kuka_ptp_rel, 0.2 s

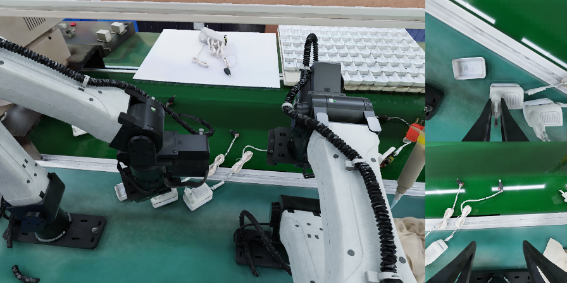R joints -3 31 34 -63 0 0, 155 -247 119, 50 -2 -87, -4 -100 0, 74. L joints -79 87 50 -60 -18 -110, 91 45 51, 28 17 -94, 50 -87 -1, 13. Camera -227 -126 554, 68 8 -73, 11 -99 -2

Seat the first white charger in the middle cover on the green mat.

R: GRIP(74.1)
L: PTP_REL {A1 0.04, A2 0.17, A3 -0.52, A4 0.71, A5 0.00, A6 0.05}
L: GRIP(0.0)
